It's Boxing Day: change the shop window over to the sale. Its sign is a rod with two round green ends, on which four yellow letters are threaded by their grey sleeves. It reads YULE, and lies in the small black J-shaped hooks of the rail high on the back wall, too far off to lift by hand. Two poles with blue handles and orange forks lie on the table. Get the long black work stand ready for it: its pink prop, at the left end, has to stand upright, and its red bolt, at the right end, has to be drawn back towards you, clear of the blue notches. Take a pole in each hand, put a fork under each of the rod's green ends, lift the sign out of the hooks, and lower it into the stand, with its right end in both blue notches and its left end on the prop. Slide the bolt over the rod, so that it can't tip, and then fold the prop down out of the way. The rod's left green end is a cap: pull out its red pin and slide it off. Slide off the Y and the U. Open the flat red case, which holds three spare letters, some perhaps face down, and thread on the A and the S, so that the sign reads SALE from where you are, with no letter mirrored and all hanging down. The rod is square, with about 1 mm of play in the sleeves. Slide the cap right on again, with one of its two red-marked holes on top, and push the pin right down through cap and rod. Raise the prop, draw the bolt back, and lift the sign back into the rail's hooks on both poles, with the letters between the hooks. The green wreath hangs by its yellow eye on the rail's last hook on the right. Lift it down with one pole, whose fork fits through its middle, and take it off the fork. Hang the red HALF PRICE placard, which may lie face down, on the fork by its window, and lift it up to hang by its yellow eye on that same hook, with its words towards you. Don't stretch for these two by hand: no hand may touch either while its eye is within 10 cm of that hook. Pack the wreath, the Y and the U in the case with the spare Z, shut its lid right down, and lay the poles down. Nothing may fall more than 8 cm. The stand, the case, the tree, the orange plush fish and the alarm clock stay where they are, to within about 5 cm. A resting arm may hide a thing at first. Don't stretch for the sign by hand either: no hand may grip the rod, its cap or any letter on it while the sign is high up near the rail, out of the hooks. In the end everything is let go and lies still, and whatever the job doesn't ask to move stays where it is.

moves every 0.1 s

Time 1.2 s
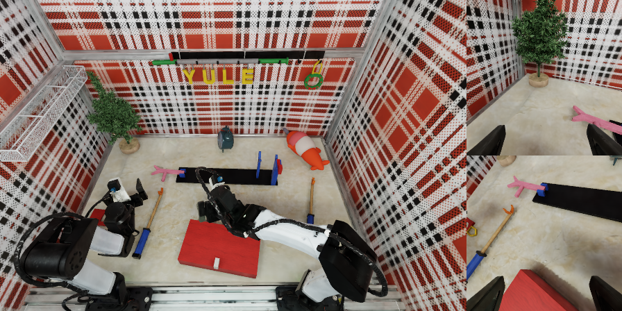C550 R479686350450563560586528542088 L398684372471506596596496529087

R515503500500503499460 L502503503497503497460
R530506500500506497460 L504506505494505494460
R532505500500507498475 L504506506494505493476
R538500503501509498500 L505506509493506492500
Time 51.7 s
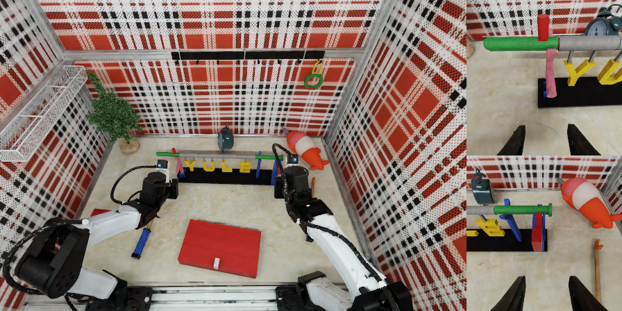C550 R547673368502556583600499498044 L439690382507551586600501491045

R493485508504501501500 L507494509504497498500
R493486508503501501500 L506495508503497498500
R493485508503501501500 L506496508503498498500
R494485508503501501500 L506498507503498498500
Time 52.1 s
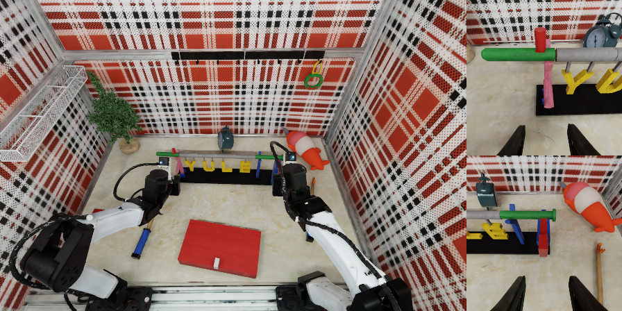C550 R545672369502556583600499499044 L440689385506549587600501492045

R495488506503501501500 L505499504502498499500
R497491505 L504499502
R498492504 L504499500
R498492504 L504499500
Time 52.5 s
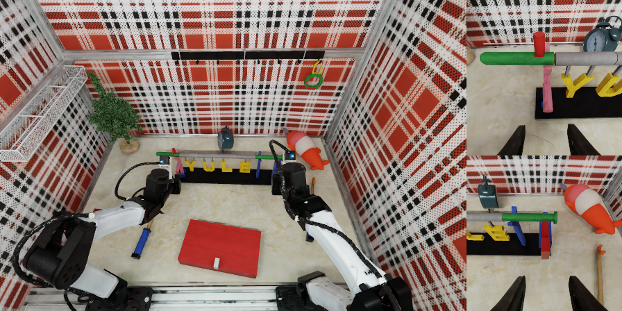C550 R544670370501555584600499499044 L441689386506547588600501493045

R498492504 L503500499
R498492504 L503501499
R498493504 L502501499
R499495503
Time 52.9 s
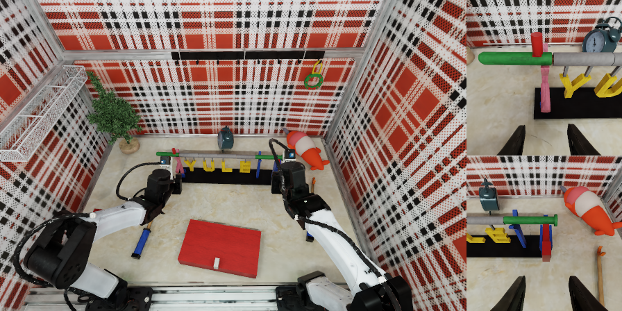C550 R544669370502554584600500498044 L442688386506547588600500493045

R500497502
R500498501
hold
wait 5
R501504509 L499506509
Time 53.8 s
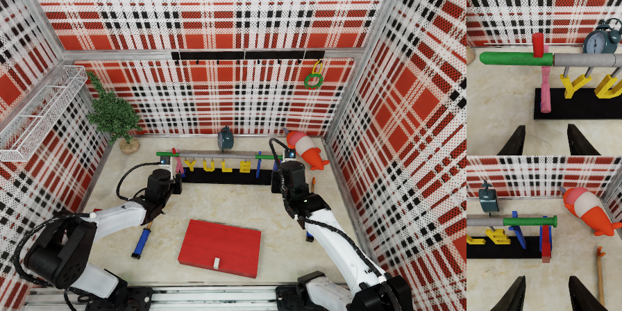C550 R544669371502554584600500498044 L442689386505547588600500494045

R502509517 L498510518
R502509515 L499509518
R502509516 L499504519
R502505515 L499499519503500498500
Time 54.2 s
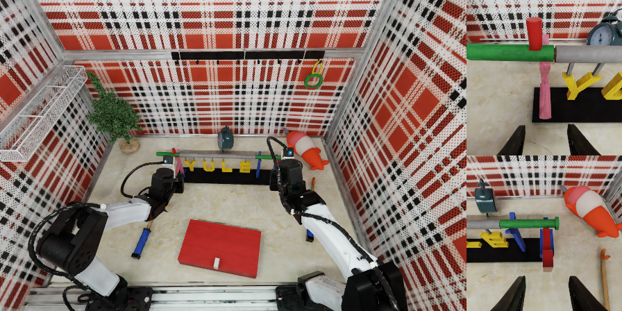C550 R544672375502554584600500497044 L442693390505549587600500495045

R502506516 L499500521503501499500
R501506513 L499501517
R501503511 L498500514
R501501509 L498498512
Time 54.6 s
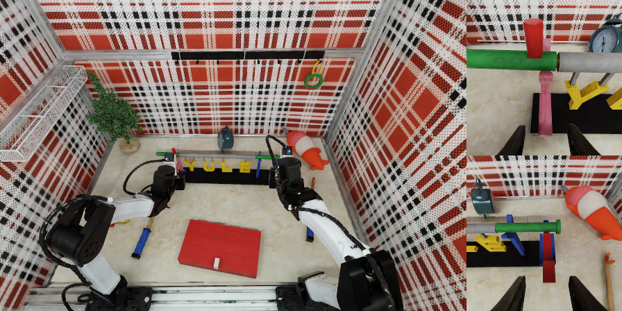C550 R544674379502554584600501497044 L443695395505548588600499495045

R502502509 L499498512
R502503509 L498500512
R502504509 L498502512
R502504508 L498502512
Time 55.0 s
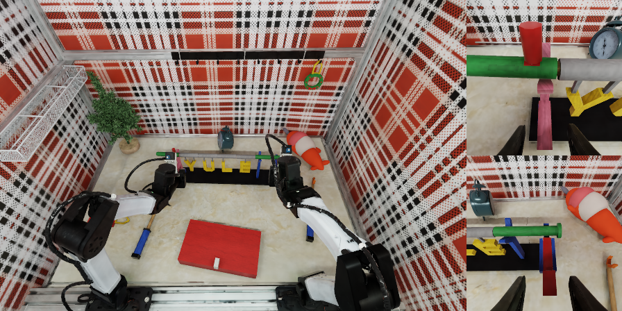C550 R544675381502554584600501497044 L443696397505547588600499495045

R502503506 L498500509
R502501504 L498498506
R502500502 L497497504
R502500501 L497497504
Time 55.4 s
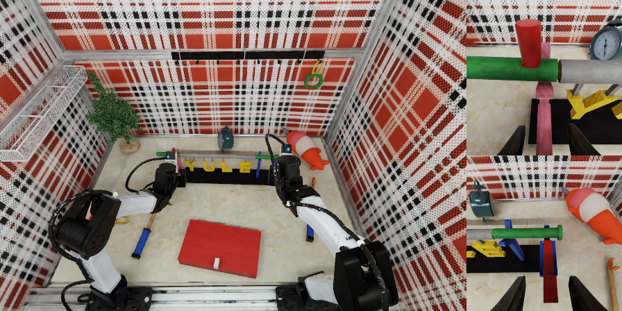C550 R544676382502553585600501497044 L443696398505547588600499495045

R502501501 L497497504
R502501501 L497497504
R502501501 L498498503
L499499502
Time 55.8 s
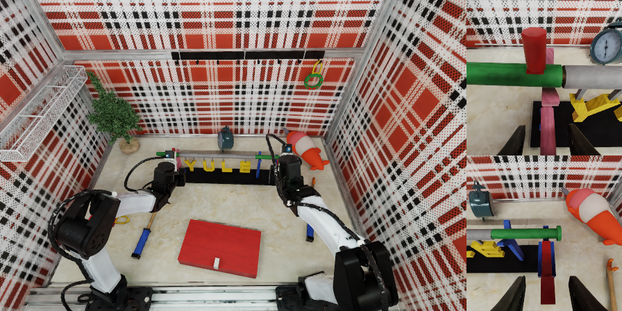C550 R544676383502553585600501498044 L442696399505547588600499495045

hold
R500501500500500500463 L500500500500500499474
R500501500500500500463 L500500500500500499474
R500501500500500500480 L500500500500499499486
